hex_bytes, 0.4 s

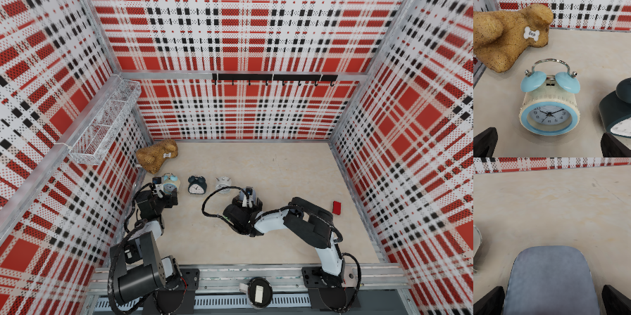R 70 851 453, 14 39 91, 99 0 -15, 92. L -313 786 457, -1 42 91, 100 0 1, 91. Camera 888, 1 77 64, 100 -2 0

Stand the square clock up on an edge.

8068037FB7F98017F500F800800800800800800002
